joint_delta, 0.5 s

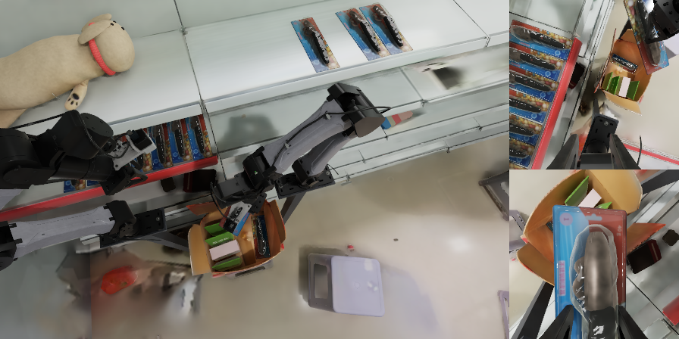R joints 100 72 43 -47 4 -38, -37 -66 73, 2 22 -97, 67 72 18, 40. L joints -69 49 75 -90 1 1, 55 162 271, 15 -40 -90, -94 -34 0, 30. Camera -233 -52 816, 37 -10 -92, -27 -96 0

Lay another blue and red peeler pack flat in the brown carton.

R552607441641496443460 L500500500500500500499
